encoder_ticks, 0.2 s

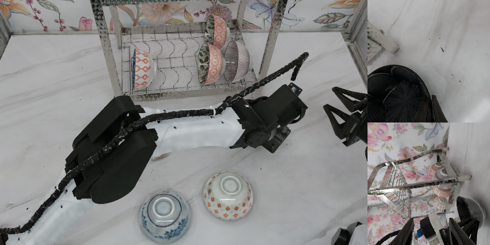R joints -33 77 17 48 -62 87, 319 -333 166, 86 49 -11, -16 7 -98, 46. L joints -63 139 112 -25 -19 -12, 323 -214 61, 56 -37 -74, -66 -74 -13, 7. Camera -123 -3 708, 58 -1 -81, -1 -100 0
1674,2929,2239,2594,1339,3040,46,1331,3625,3324,1763,1829,1914,7

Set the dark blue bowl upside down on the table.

1674,2929,2239,2594,1339,3040,46,1357,3504,3166,1934,1900,1838,0
